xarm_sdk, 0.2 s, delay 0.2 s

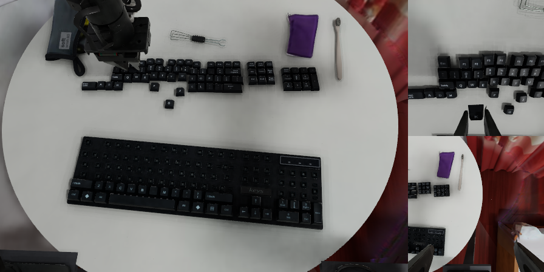R 280 -354 295, 45 2 -89, -1 -100 -3, 92. L 385 144 68, 10 -4 -99, 1 -100 4, 16. Camera 26 -13 535, 42 3 -91, 3 -100 -2
right.set_servo_cartesian([279.9, -353.9, 295.4, -178.2, -27.0, -1.2])
right.set_gripper_position(850)
left.set_servo_cartesian([385.0, 143.5, 68.5, 177.7, -5.7, 1.1])
left.set_gripper_position(152)

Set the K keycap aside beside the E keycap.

right.set_servo_cartesian([279.8, -353.8, 295.7, -178.2, -27.1, -1.2])
left.set_servo_cartesian([348.4, 135.9, 75.9, 177.9, -4.3, -0.2])
left.set_gripper_position(123)
